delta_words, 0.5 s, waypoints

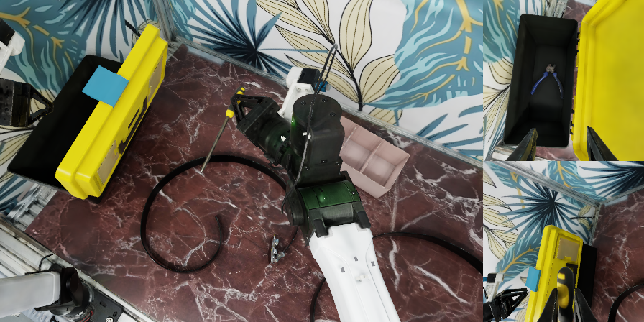R -7 438 312, -58 24 78, 43 90 4, 15. L -357 434 307, 17 86 49, 97 -7 -22, 48. Camera 748, -1 91 42, 100 1 0

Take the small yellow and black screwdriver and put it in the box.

R left 15 down 33 near 25 tipaway 2 cw 1 tipleft 5 close 15 L right 56 up 29 near 50 tipaway 5 cw 6 tipright 7 close 1
